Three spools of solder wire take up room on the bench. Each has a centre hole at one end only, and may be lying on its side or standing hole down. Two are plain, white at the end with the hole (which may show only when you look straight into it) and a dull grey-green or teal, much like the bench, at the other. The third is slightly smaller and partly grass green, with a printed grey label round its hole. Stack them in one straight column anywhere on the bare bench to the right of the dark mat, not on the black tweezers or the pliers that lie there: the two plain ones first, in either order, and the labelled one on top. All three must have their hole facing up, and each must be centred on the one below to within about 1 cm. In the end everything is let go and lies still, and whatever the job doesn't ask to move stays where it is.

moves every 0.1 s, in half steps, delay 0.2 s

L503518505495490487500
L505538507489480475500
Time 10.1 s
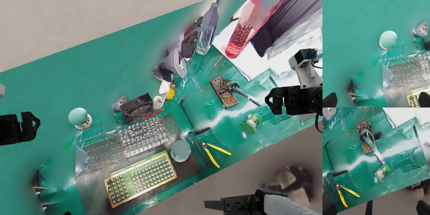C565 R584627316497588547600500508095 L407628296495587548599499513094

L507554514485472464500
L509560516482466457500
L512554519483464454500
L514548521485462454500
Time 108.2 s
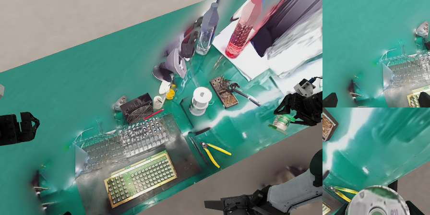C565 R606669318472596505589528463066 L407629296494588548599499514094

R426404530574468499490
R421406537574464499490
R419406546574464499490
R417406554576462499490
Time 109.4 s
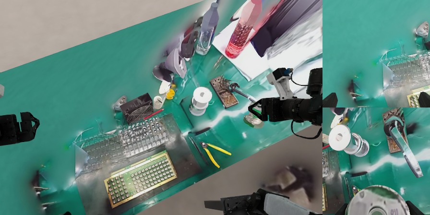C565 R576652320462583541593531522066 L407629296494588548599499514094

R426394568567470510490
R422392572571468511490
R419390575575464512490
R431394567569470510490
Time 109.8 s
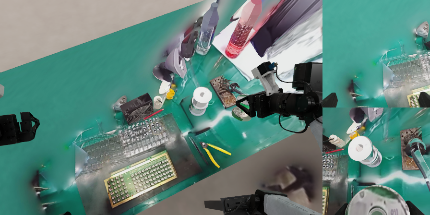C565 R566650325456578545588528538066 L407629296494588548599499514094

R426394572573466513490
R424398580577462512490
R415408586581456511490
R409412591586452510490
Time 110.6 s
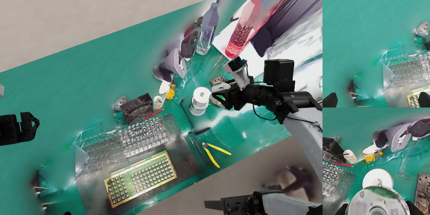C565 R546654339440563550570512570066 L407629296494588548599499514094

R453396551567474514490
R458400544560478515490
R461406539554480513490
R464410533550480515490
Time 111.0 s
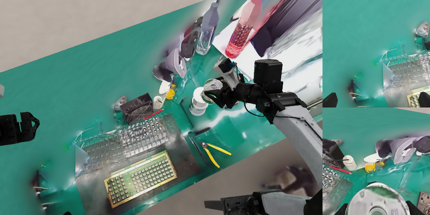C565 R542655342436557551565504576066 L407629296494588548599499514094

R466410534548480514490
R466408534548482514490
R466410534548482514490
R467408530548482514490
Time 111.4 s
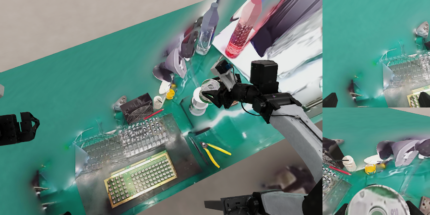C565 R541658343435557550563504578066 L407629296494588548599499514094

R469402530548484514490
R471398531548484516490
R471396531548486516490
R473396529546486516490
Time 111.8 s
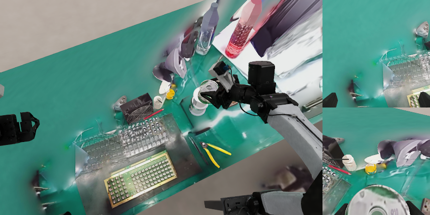C565 R540659343434557549562503579066 L407629296494588548599499514094

R473398529546486516490
R473396529544486515490
R473396529544486515490
R474396527544486515490
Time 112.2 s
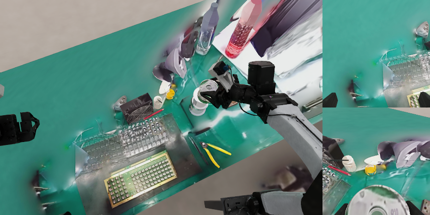C565 R540659344434556550561502579066 L407629296494588548599499514094

R474396527544486515490
R474396527544486515490
R473400531544486515490
R470406535542486515490
R471412539540486512490
R473416539538488512490
R477418540538490512490
R477414540538490512490
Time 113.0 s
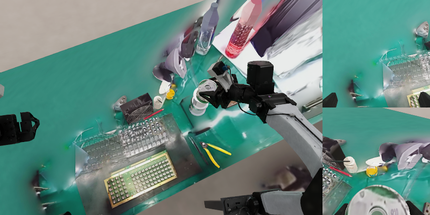C565 R539660344432555549560503580066 L407629296494588548599499514094

R500500500500500500490
hold
hold
hold
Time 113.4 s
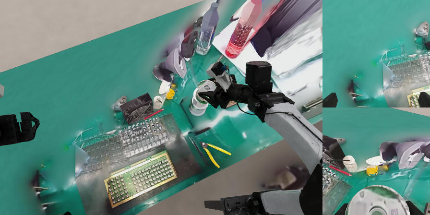C565 R538661344432556548560503580066 L407629296494588548599499514094

R500472502508500502490
R497448504516500503490
R496436507520498504490
R493426513523498505490
R490426520525498505490
R486426526525498505490
R488426526525496505490
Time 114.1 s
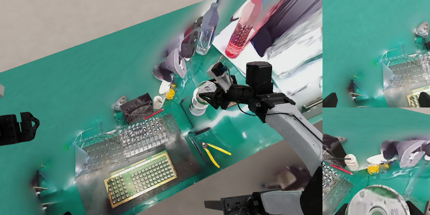C565 R539661343433557547560504580066 L407629296494588548599499514094

R488426526527496508490
R488426528527496508490
R488426528529496508490
R488426528529496508490
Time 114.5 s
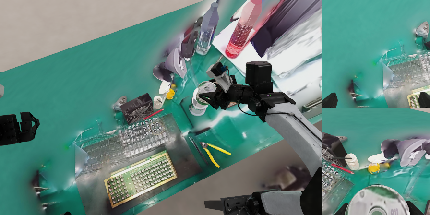C565 R538661343433558547560505580066 L407629296494588548599499514094

R488426528529496508490
R488426528529496508490
R488426528529496508490
R488428528529496508490
R490434527527498508490
R490446518523498507490
R491456514519498506490
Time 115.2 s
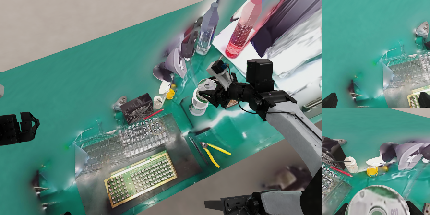C565 R538658344433556548560502580066 L407629296494588548599499514094

R493458513517498506490
R495456513519498506490
R495458513519498506490
R495458513519498506490
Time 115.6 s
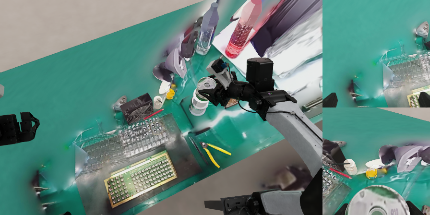C565 R538657345432555549559501581066 L407629296494588548599499514094

R495458513517498506490
R495458513517498506490
R495458513519498506490
R495458513517498506490
R495458513517498506490
R495458513517498506490
R495458513517498506490
R495458513517498506490
R495460513517498506490
R496466509515498505490
R496476507511498504490
R499486504505500503490
R501492504
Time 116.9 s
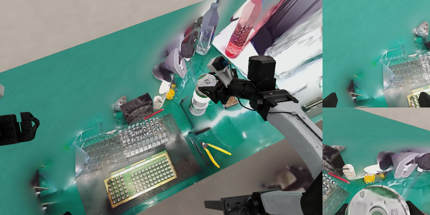C565 R537653346431551551558498581066 L407629296494588548599499514094

R501492504
R501494504
R502498502
R504506503500502500490
R504508503
R504514501498502500490
R506520501496502499490
R506524501
R506528501494502499490
R504534501492502498490
R504538501490502498490
R504542503490502498490
R504548503488502500490
R504552503486502499490
R504556503486502499490
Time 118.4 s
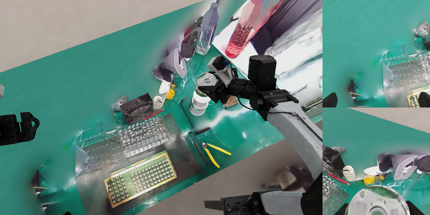C565 R537653346430550551558497581066 L407629296494588548599499514094

R504556503486502499490
R502552500486502499490
R502554500486502499490
R502556500486502499490
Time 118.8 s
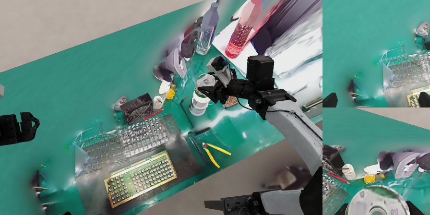C565 R537655347431552550558499581066 L407629296494588548599499514094

R504556501486502499490
R504558501484502499490
R504560499484502499490
R502556498484500499490
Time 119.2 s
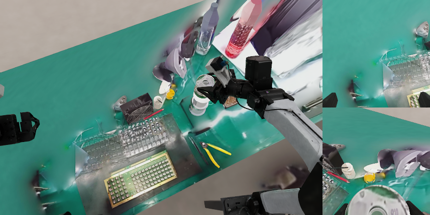C565 R537657347431553549558500581066 L407629296494588548599499514094

R502556498484500497490
R502556498484500497490
R503552496486500499490
R505552497486502499490
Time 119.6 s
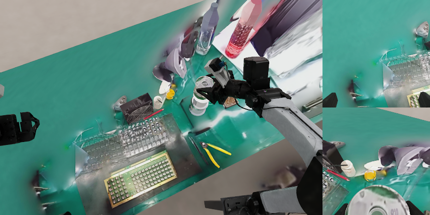C565 R537660348431554548558503581066 L407629296494588548599499514094

R503556496484502499490
R503558496484500497490
R503558495482502496490
R506558493482502496490
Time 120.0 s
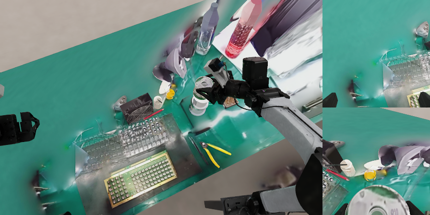C565 R536661348431554547558503581066 L407629296494588548599499514094

R508558493482502496490
R508558493482502496490
R506558493482502496490
R506558491480502496490
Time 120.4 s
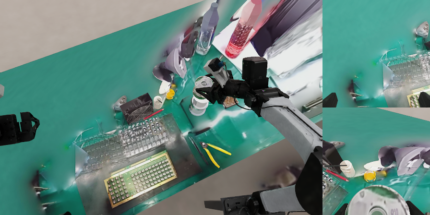C565 R536661348430554547558503582066 L407629296494588548599499514094

R508558491480502496490
R508556491482502496490
R506558491482502496490
R506558491480502496490
R506558491480502496490
R506558491480502496490
R506558491482502496490
R506558491482502496490
R506556489480502496490
R506556489481504494490
R507556487481504494490
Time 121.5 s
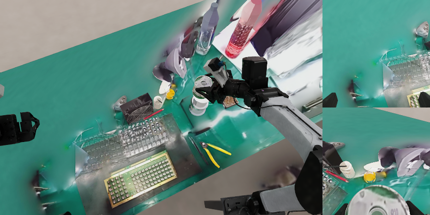C565 R536661349430553548557502582066 L407629296494588548599499514094

R509556488481504494490
R510556490481504494490
R510556490481504494490
R509556488481504494490
R509556488481504494490
R509556488481504494490
R511556488481504494490
R511556488481504494490
R509542486484504497490
R508530483490502498490
R508520481492502498490
R508510479496502499490
R509504477498502500490
R509500477500502500490
R508500479
R508500483
R507500485
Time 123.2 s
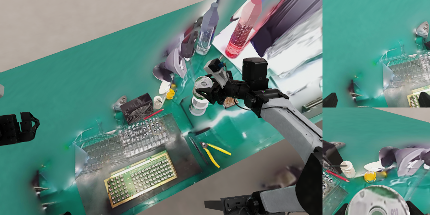C565 R536661348430553548557502582066 L407629296494588548599499514094

R507500485
R506500489
R505500495
hold
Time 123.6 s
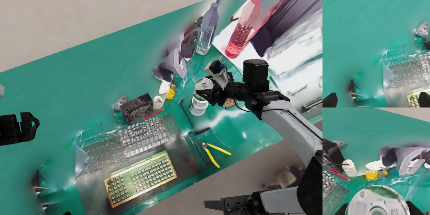C565 R536661346430553548557502582066 L407629296494588548599499514094

hold
hold
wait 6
R500500500500500500529
R500500500500500500529
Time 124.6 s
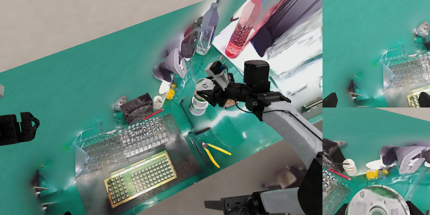C565 R537661346430553548558503582066 L407629296494588548599499514094

R500500500500500500526
R500514500
R500528498490500498500
R500530498490500498500
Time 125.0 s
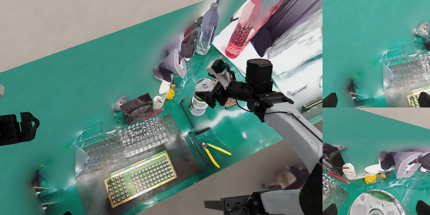C565 R537657346429550550558499582094 L407629296494588548599499514094

R519518488492504498500
R535506477496508497500
R558502465495508495500
R571504455493502494500
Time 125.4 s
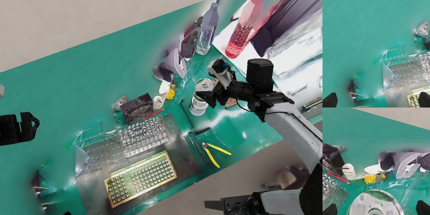C565 R538657346430549551558499581094 L407629296494588548599499514094

R562518458488498491500
R560532447481492492500
R551532439479488494500
R550522439480488496500
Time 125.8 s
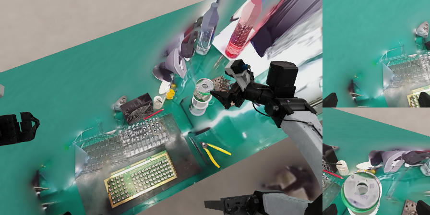C565 R550651343433547557563495578094 L407629296494588548599499514094

R529516451484488497500
R515508456488488500500
R511508457487488501500
R514506460489492502500
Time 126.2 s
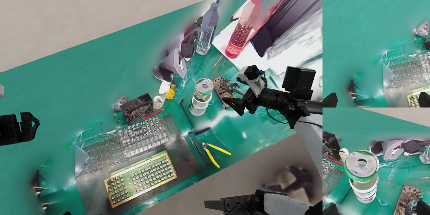C565 R558652337433551554562497579094 L407629296494588548599499514094

R512504464489492502500
R507504467489492502500
R504506470489492502500
R505506475489494502500
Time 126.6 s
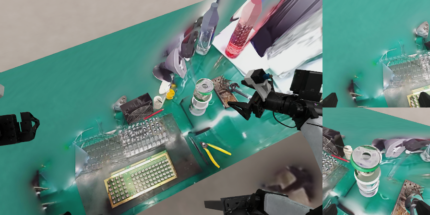C565 R562651333432551553560498580094 L407629296494588548599499514094

R505506475489494502500
R505506475489494502500
R503506478489494502500
R498510481489494502500
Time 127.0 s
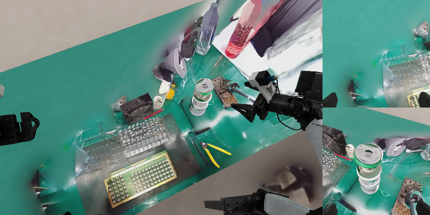C565 R564650331432551552560498580094 L407629296494588548599499514094

R493510484489494502500
R493512486489496502500
R494512489491496502500
R494510489491496502500
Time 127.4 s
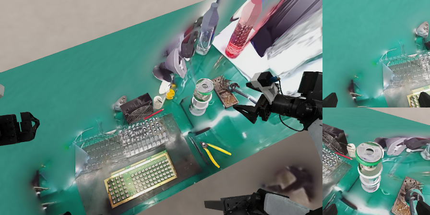C565 R564649330431551552559498581094 L407629296494588548599499514094

R494512489491496504500
R494514489489496502500
R494514489489496502500
R494514489489496502500
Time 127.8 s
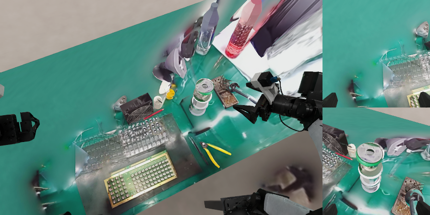C565 R564649330431551552559498581094 L407629296494588548599499514094

R494514489489496502500
R494514489489496502500
R494514489489496502500
R494514489489496502500
R496512491491496502500
R497510495491498502500
R498510500493498503500
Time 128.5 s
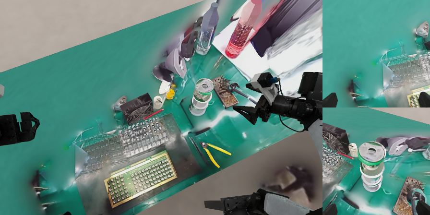C565 R564649329431551550558499581094 L407629296494588548599499514094

R498510500
R500510502
R500508502
R500508502
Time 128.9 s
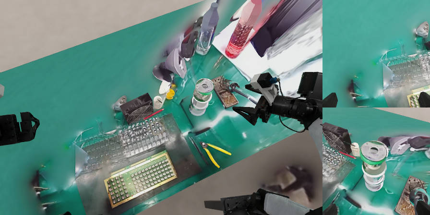C565 R564649328430552549558501582094 L407629296494588548599499514094

R500508502
R500508502
R500508502
R500508502
R500508502
R500506502
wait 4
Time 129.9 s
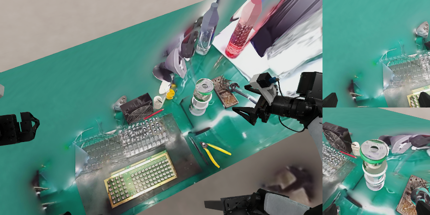C565 R564650328429552548558503582094 L407629296494588548599499514094

hold
hold
hold
hold
